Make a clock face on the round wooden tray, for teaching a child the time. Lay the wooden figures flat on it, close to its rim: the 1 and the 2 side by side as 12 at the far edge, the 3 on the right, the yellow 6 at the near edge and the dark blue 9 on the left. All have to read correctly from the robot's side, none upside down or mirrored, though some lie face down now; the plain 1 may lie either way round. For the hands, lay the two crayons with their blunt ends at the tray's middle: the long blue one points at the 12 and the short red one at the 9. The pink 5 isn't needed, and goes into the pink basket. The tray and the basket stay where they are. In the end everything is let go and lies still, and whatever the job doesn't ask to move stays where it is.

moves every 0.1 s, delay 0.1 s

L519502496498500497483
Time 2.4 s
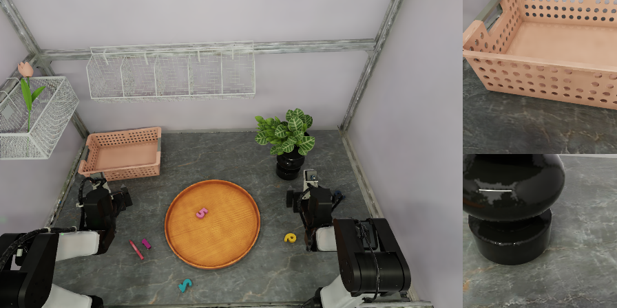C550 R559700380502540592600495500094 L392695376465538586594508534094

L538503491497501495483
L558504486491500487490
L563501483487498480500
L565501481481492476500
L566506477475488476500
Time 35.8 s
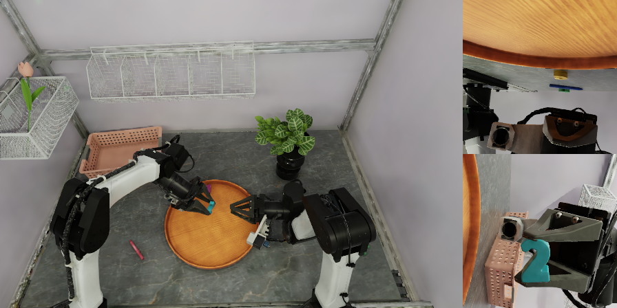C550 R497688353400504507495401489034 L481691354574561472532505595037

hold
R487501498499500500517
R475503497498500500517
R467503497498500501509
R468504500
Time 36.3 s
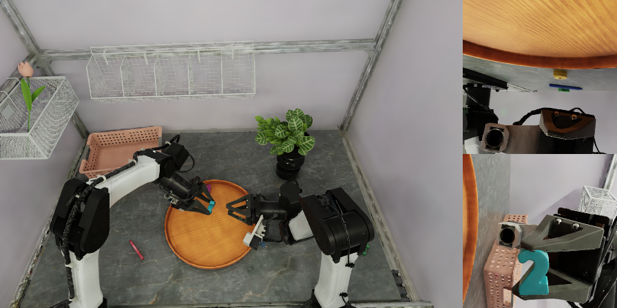C550 R493687352400504506496401489051 L481691354574561472532505595037

R475507504497502500500
R479507506498503500500
R483506505
R485508504
R490508503
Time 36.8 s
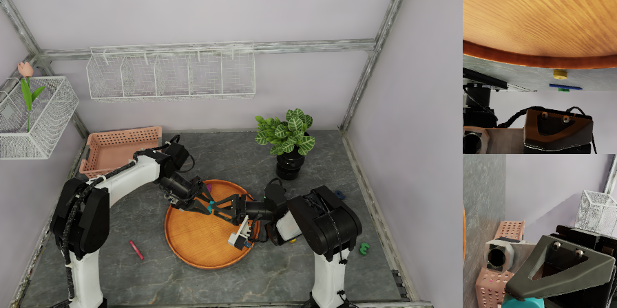C550 R483687352400503506496401489051 L481691354574561472532505595037

R494508502
R497508501
R498508500
R498507499
R498507499
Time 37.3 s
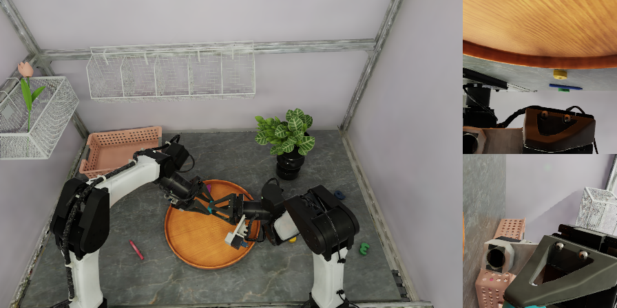C550 R482687353400503508496401490051 L481691354574561472532505595037

R498506499
R499503499
hold
hold
hold
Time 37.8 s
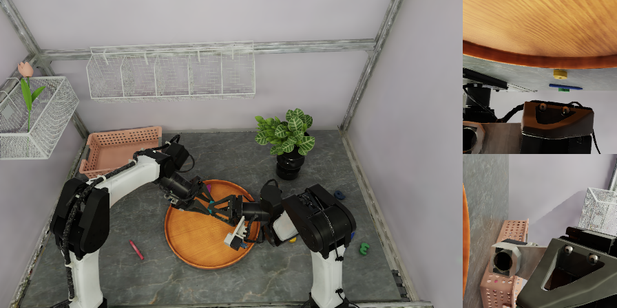C550 R481689353400504507496401491051 L481691354574561472532504595037

hold
hold
R500501500499499500467
R500501500499499500467
R500501500499499500483
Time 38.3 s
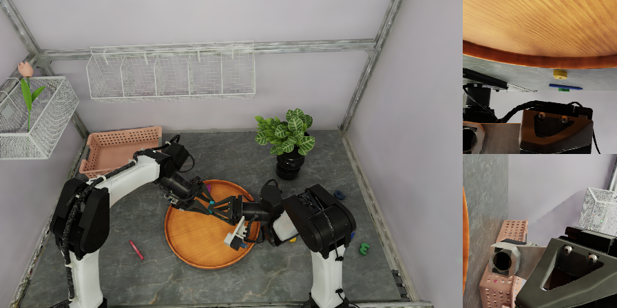C550 R481689353400504507496401490029 L481691354574561472532504595037

hold
hold
hold
R501501500499500499506
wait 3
L500500500500500500516
L500500500500500500516
L500499500500500500510
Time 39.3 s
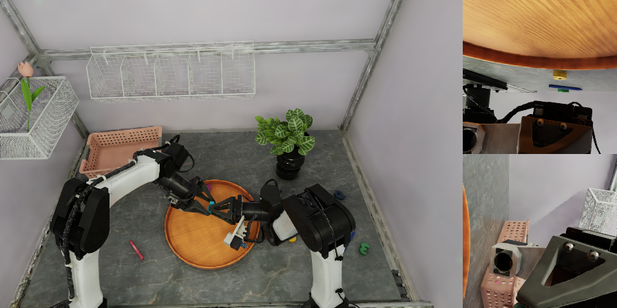C550 R481689353400504507495400492023 L481691354574561472532504595047

R500497500
R500495500503500501500
R500495500504500501500
R508494499503500501500 L493495502
R516494499503500501500 L487490504
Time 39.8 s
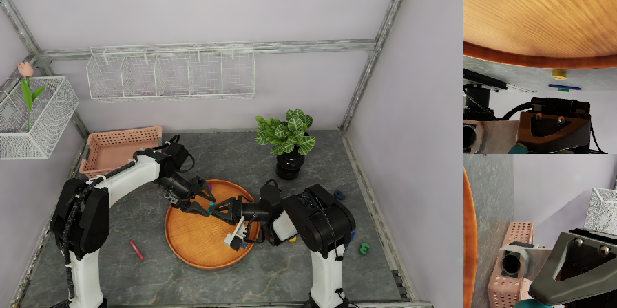C550 R481690353400505507494400493023 L481691355574561472532504595052

R519498507489504500500 L472486506504501501500
R517504516475508498500 L459485506508502501500
R509508519457513496500 L447490502526509504500
R504510521445518494500 L440491499544516508500
R501510523438524494500 L439493495558523514500
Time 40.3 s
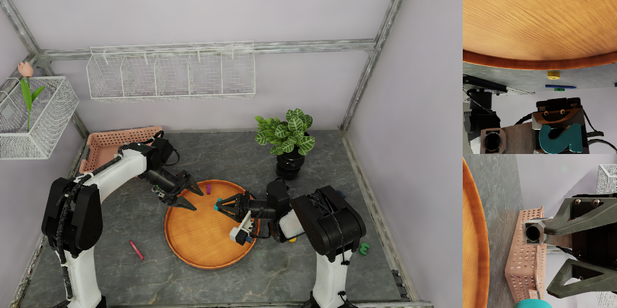C550 R487690357401509513493401515023 L469688358574564478534493594052

R501513524434528493500 L440497499565527519500
R500520522431532492500 L440504506566530526500
R501524521430534492500 L437510510565531532500
R503525520431538491500 L435511513561531539500
R505525519433542491500 L433509514559531545500
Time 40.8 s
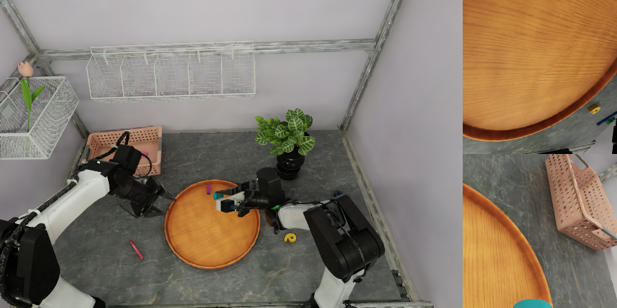C550 R486690366411533530502436577023 L447687353555583510566449555052

R506524517436546490500 L430505517554531551500
R507523516439548489500 L427503517550530556500
R508525516443552487500 L425501518539524551500
R510531515445555486500 L425499517530518544500
R512537512448559483500 L445496516520510530500
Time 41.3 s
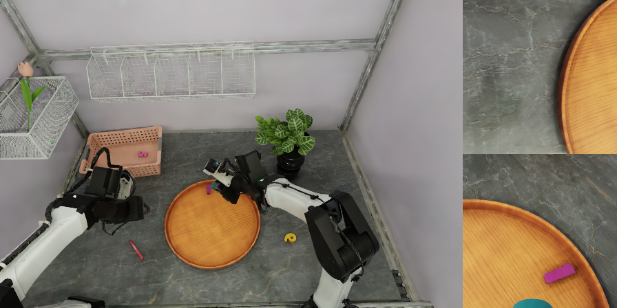C550 R484690375430561537539489591023 L427690353523588542596474503052

R515537510452562481500 L468495513513507520500
R516533511460564478500 L486494510510504512500
R517530511466566476500 L492494508508502508500
R518530513474559476500 L493495507507500505500
R520531515480551477500 L493495506506500504500
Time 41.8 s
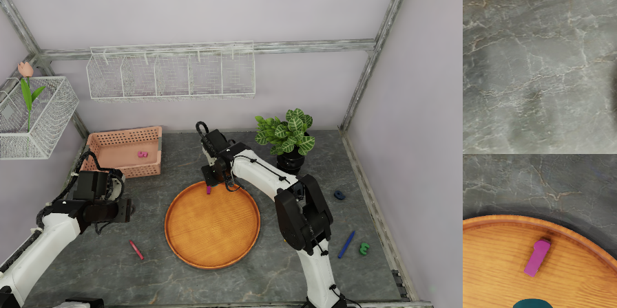C550 R481695386473591533592514536023 L414690355508586551600496491052

R524528504486535481500 L495496505505499503500
R524522494490522485500 L496497504504499502500
R522516486492512489500 L498499502
R513510492496507493500
R507508497498504495500
